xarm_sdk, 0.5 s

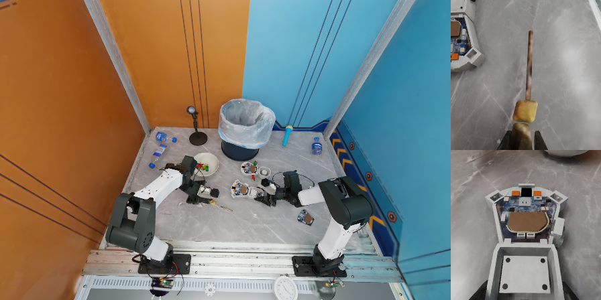R 303 -89 19, 22 85 -48, 97 -24 1, 54. L 234 146 85, -8 -57 -82, -96 26 -9, 19. Camera -119 75 865, 64 0 -77, 1 -100 1
right.set_servo_cartesian([303.2, -89.3, 18.9, 178.4, -61.5, 77.3])
right.set_gripper_position(494)
left.set_servo_cartesian([234.5, 145.9, 84.9, -173.9, -34.5, -108.4])
left.set_gripper_position(170)

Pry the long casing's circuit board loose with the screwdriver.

right.set_servo_cartesian([290.7, -89.6, 8.9, 185.7, -59.8, 71.4])
right.set_gripper_position(116)
left.set_servo_cartesian([308.1, 144.5, 115.4, -173.0, -14.8, -107.6])
left.set_gripper_position(0)
